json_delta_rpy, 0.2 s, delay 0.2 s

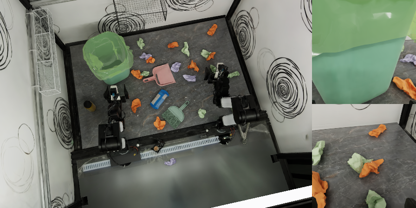R 350 -338 100, 95 -14 -29, -16 -99 -4, 92. L 347 268 129, 98 -13 -14, -13 -99 0, 92. Camera -103 135 1350, 24 -6 -97, -21 -98 1

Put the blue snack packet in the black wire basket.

{"right": {"position": {"x": 7.9, "y": 34.9, "z": 3.0}, "rotation": {"roll": 8.9, "pitch": 6.6, "yaw": 1.8}, "grip": 0.76}}
